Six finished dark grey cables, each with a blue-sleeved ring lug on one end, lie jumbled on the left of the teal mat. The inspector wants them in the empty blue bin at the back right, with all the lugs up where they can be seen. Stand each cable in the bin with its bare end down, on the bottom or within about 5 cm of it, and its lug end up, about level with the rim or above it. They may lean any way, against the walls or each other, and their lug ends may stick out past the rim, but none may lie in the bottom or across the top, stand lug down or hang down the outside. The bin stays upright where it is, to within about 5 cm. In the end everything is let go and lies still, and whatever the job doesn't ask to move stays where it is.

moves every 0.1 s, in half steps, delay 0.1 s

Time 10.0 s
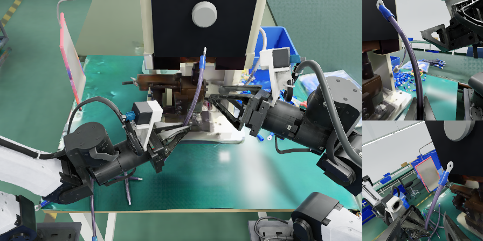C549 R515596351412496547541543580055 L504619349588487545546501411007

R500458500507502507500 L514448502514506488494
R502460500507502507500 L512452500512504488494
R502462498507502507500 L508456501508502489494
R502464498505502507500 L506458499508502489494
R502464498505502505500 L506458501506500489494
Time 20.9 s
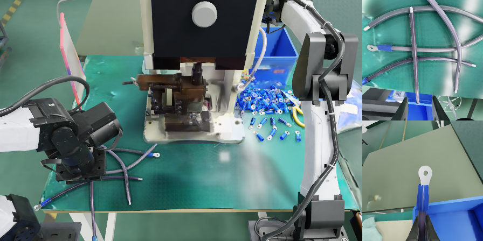C549 R559626479485553584595530498006 L447661343498598521599499515029

R506546499492502503495 L489514494497502505500
R504540499492502501495 L493508497
R504524501 L498504500
R504512501
R504504499
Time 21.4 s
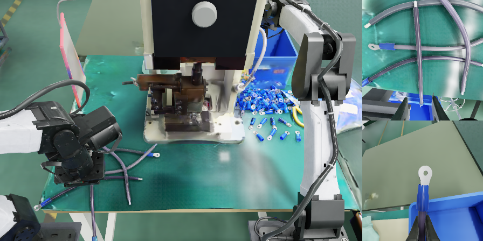C549 R559631479485555582595531497006 L445663342496598520599501514029

R504502499
hold
R504496499
R502496500
R502496500
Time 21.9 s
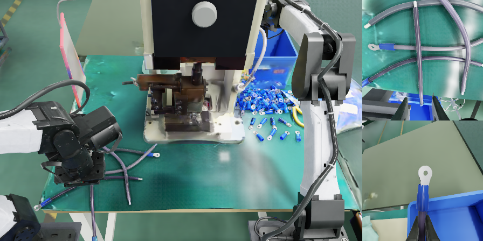C549 R560632478485556582595531496006 L445663342496598520599501514029

R500496500
R500496500
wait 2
R500496500500500500529 L499526506498496500500
R500496500500500500529 L498552512498490500500
R500496500500500500519 L493564509496492503500
R500496500 L490558503
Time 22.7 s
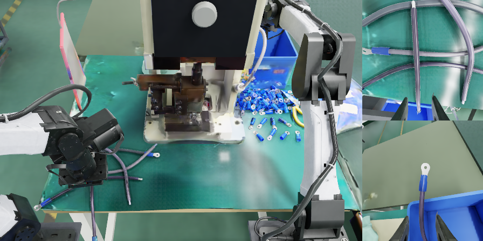C549 R560632478485556582595531496034 L445671344496598520598501518029

R501488494 L494544503
R502482488 L494534503
R503472479 L496524503
R506462471 L498516502
R505442465 L498508500500502500472
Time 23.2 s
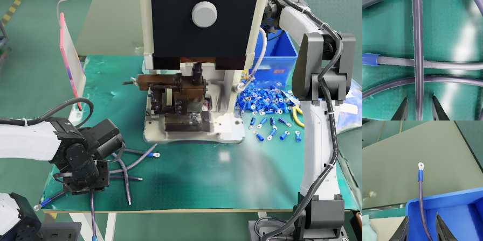C549 R560635477486559580595530495034 L445677345495598519598501519029

R504422463508500501500 L500502500500502500472
R504416461508500501500 L497502496498502500492
R504422459506500501500 L499502496498502500495
R504434457 L499502496498500500495
R503442455502496502500 L499502496498500500495
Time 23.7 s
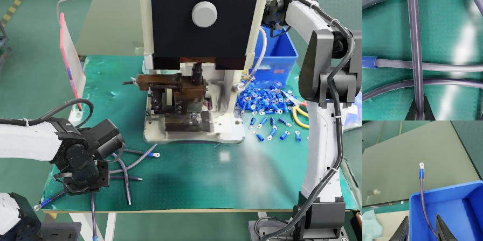C549 R561626471486557581595530495034 L445677345495598520598501518006

R503448453 L510484497
R503448451500494502500 L517466495
R500450447498492502500 L539444502500502498496
R498450448498490502500 L567426516505502493496
R498452448500488500500 L573416529508508489496
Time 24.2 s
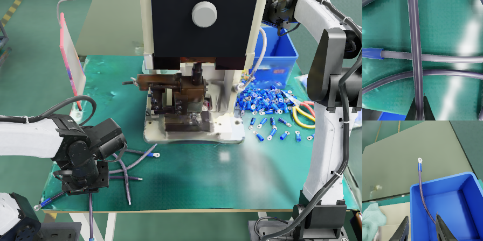C549 R563622462485561578595531494034 L447672344493598517599504516006

R496456448500488500500 L563412531508510487496
R496460446500488500500 L557410530508516487496
R494460446498488500500 L559410527510524486496
R496462444498486500500 L564412525512530486496
R496462446500486500500 L568416522512534488496
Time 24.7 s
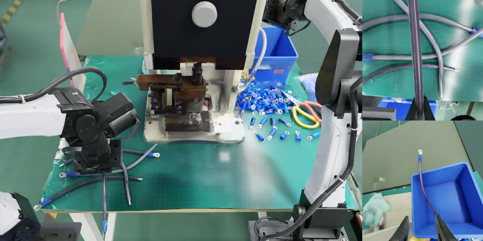C549 R564619453482565574595532495034 L457658349501598520600497507006

R496464444500486500500 L574420519517536489496
R494466444500486500500 L575422517519540491496
R494466444498486502500 L577426517523542492496
R494468444498486502500 L580428518529544493496
R494468444500486502500 L580434520534544495496
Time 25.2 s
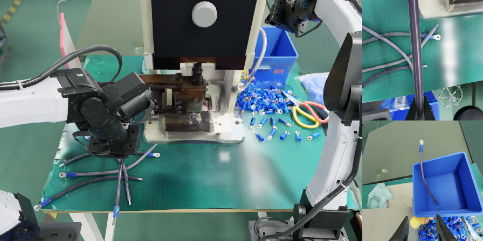C549 R566616444478568570594533498034 L471646351513596526598492482006

R494470444500486502500 L585436526538544494496
R494470444498486502500 L587438527540544494496
R494472444498486500500 L585442527542542496496
R492474445500484500500 L585444524544542497496
R492474445500484502500 L586444523544542497496
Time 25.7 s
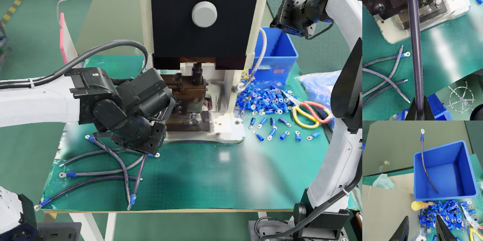C549 R566614435474571566594534500034 L487640354527588539588493454006

R492474445500486502520 L586444521546540497496
R492474445500486502520 L586446521546540497496
R491476443500486502510 L588448517546538499496
R494476444500486502500 L587450515547538501496
R492478445500486502500 L589452513549538501496
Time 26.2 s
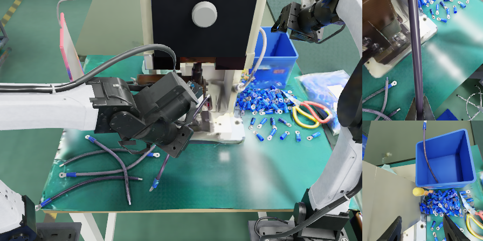C549 R567612424470573561594535503054 L506636356543575550571506430006

R492478445501486504500 L589452513548536499496
R492480445501486504500 L587454511549536501496
R492480445501486504500 L586458509549534503496
R490480445500486502500 L588460507551534502496
R490480445500486502500 L588460505551534500496
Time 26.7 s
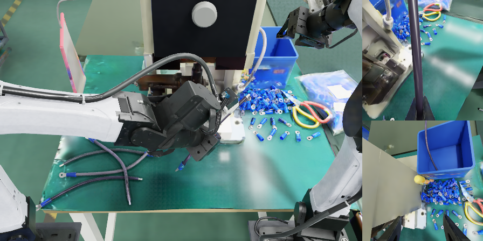C549 R568611415467575557593537505054 L522634358556561556555523420006

R490482445501486504500 L585462503551532502496
R490484445501486504500 L583466501551532504496
R490484445501486504500 L583472499551530504496
R488484447501486504500 L583468499551530502496
R488484447503486504500 L581466498551530502496
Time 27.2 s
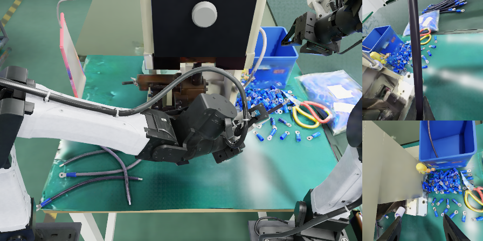C549 R568610406464577553592539506054 L538634360569544558538547420006

R488486447503486504500 L578468496551530502496
R488486445501486504500 L576468496553530502496
R488488445501486504500 L572472497553530504496
R488490447501488504500 L567476500554528506496
R488492447501488506500 L561476503554526506496
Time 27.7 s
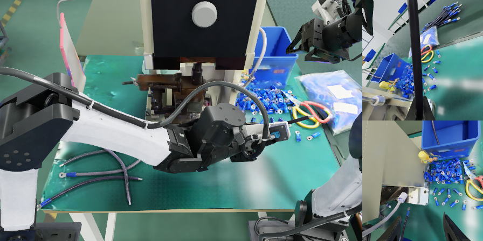C549 R569609396461578549591540508054 L550635361578527556524571433006

R486492448501488506500 L556476508554524506496
R486494448501486506500 L549476515555522506496
R484498448501486504500 L545478517555520506496
R484502450499486504500 L543480518555520506496
R481512456497488505500 L543482514555520506496
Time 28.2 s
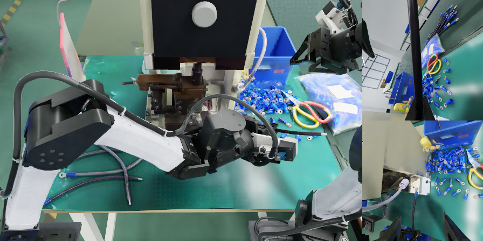C549 R568610386458579544590542509054 L557636364584514552512589457006

R482520464497488505500 L542482512557518503496
R480530475495490505500 L540482510557518503496
R481534485495490505500 L540484508557518503496
R481532495495492505500 L537484506555516504496
R482526503498492502500 L533482505549514501496
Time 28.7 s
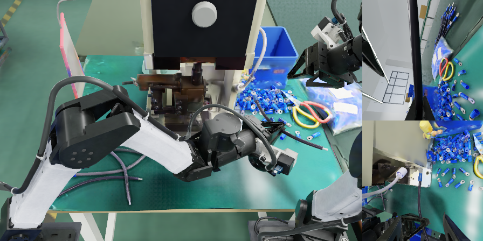C549 R567617382456581538589544508054 L562639367589501545505599487006

R483522505498494502500 L531480503542512500496
R482518501496494503500 L524476500530510497496
R484516502496496503500 L522474501526508496496
R484518504496496503500 L520472501523506494496
R487522506494496503500 L521474503523506494496
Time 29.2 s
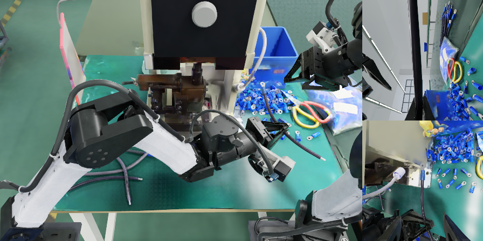C549 R566620384456581538589544510054 L565640368592496539502600506006

R487522506492496503500 L521480505523506494496
R487522506494498503500 L521480505523506494496
R486516504 L519478503519506495496
R486512498 L514474502513504494496
R488508498 L514468500509502493496
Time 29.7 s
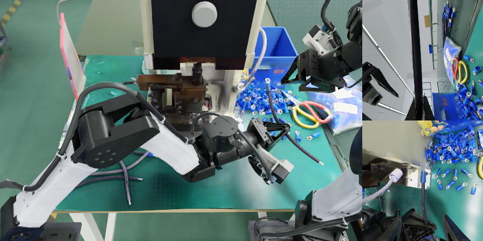C549 R566622385456582536589544509054 L566642369593493536500599517006

R488506498 L514468500505502491496
R490504498 L512470502505502491496
R488504498 L512470500503502491496
R491504497 L508476501503502493496
R494504499 L506488501
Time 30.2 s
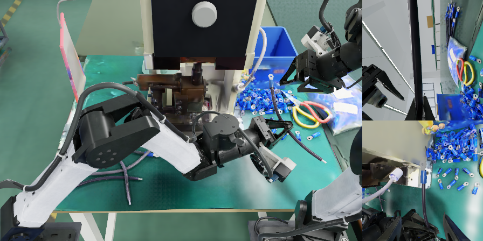C549 R565623385455582535589545509054 L567638369593489535504598519006

R496502501 L504494499
hold
hold
hold
hold
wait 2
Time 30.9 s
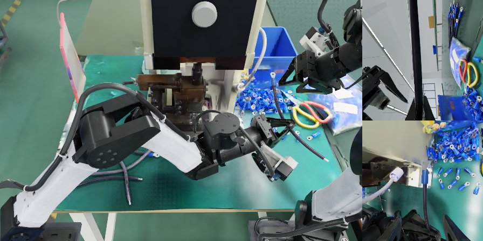C549 R564623385455582535589545509054 L568638369593489535504598520006

R489526508500496498500
R480550513502494498500
R476560514
R477556512
R483540511
